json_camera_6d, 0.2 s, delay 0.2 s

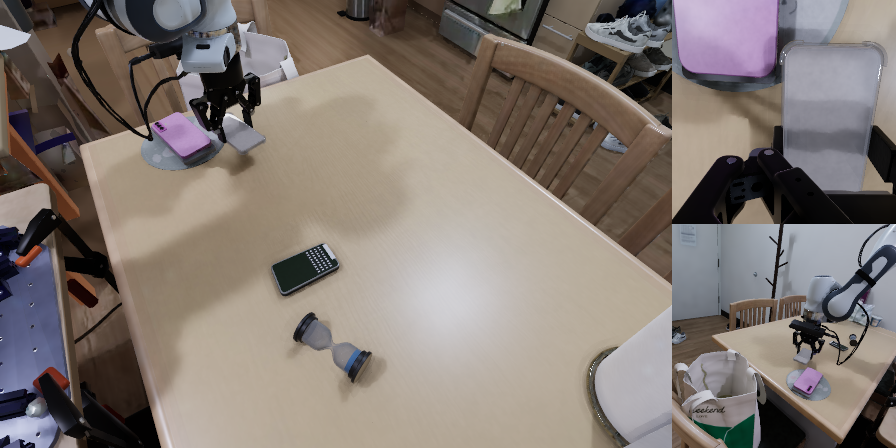R -204 -189 774, -1 63 78, 70 -55 45, 63. Camera 533, -1 -63 -78
{"arm": {"position": [-0.204, -0.189, 0.774], "rotation": [-0.714, -0.547, 0.438, 0.701, -0.551, 0.454], "gripper": 0.063}}

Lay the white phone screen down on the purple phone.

{"arm": {"position": [-0.272, -0.207, 0.771], "rotation": [-0.692, -0.560, 0.457, 0.722, -0.537, 0.436], "gripper": 0.023}}
